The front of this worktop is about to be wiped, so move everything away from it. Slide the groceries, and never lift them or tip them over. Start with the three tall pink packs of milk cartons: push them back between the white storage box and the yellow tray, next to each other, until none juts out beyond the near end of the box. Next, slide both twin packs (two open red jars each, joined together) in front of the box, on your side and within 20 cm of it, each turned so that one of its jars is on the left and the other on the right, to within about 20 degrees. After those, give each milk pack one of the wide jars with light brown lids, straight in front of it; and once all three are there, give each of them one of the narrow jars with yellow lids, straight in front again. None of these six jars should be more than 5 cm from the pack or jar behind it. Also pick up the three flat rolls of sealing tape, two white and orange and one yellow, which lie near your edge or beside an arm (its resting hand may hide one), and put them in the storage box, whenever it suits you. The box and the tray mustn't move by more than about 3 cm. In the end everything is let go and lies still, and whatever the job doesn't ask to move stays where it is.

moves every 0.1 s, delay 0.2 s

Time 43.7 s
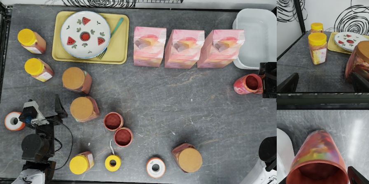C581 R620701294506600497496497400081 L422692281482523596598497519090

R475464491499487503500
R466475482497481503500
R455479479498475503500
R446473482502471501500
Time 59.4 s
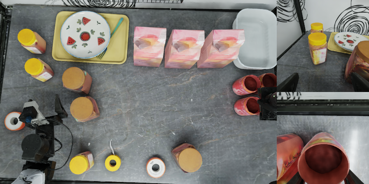C581 R619700273524597500497500400068 L422692281482523596598497519090

R486461503503496502500
R485457501503494502500
R480462494504486501500
R475465489506479500500
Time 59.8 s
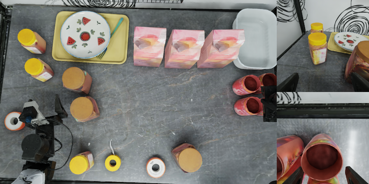C581 R620695273525597498497499400073 L422692281482523596598497519090

R470468484507473500500
R467473482508470499500
R467478484509468499505
R465481484509468499505
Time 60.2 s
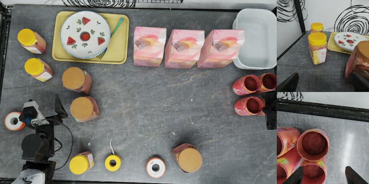C581 R616688267527596502511499401073 L422692281482523596598497519090

R463480486510467500500
R461480486511467501500
R459481486512467501500
R457482484511466502500
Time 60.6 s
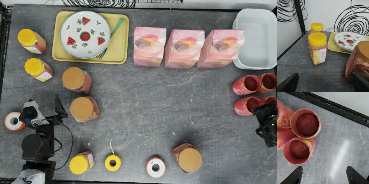C581 R608684257528595511536500407077 L422692281482523596598497519090

R456483483511466502505
R456485483510466503505
R455487481510466503500
R454488480509466503500
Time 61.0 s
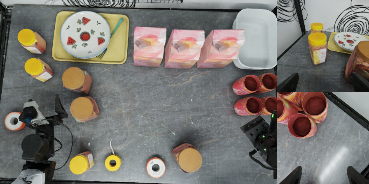C581 R599680249527593524560503420080 L422692281482523596598497519090

R453490477508466503500
R453491475508466503500
R454492474507466503505
R454493473506467503505
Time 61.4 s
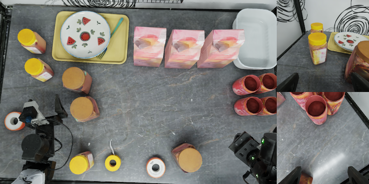C581 R589677241521591537580506441081 L422692281482523596598497519090

R454495473506467503505
R455497472506467503500
R457499472505468502500
R459499472505469502500
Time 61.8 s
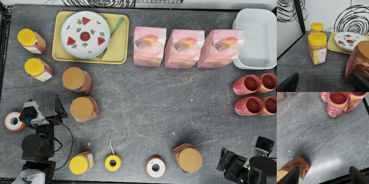C581 R578675233511588546594506467087 L422692281482523596598497519090

R461501474505471501500
R464502474506473502500
R467503476506475502500
R472504479506478503500
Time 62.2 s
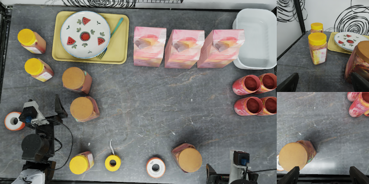C581 R566675224497586551600503500088 L422692281482523596598497519090

R480503486504485504500
R483504490504488505500
R484505493503488505500
R481506492503486505500
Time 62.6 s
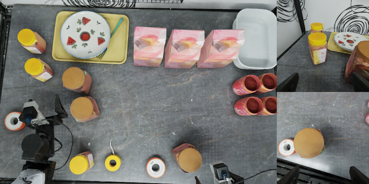C581 R559677219488584553597499524088 L422692281482523596598497519090

R480504493503486506500
R482500495502489507500
R483500497502490508500
R484501498502490508500
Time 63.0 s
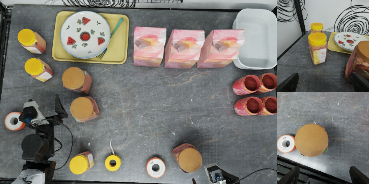C581 R557681217486584552595496532088 L422692281482523596598497519090

R483504498502488507500
R482504498501488507500
R481502497501488508500
R481499496500489509500
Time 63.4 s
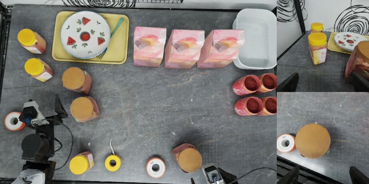C581 R557682218484583553593494536088 L422692281482523596598497519090

R482497495500490509500
R483496494500492509500
R483496494499492509500
R484496494499493509500
